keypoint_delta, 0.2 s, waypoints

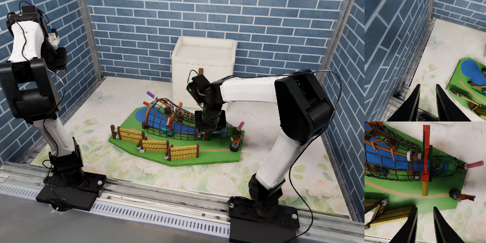R 95 584 699, 2 91 42, 100 -2 0, 29. L -443 414 833, -8 82 57, 99 -1 14, 31. Camera 704, 0 62 79, 100 0 0

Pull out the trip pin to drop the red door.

R499498505496489520505492514 L500500500
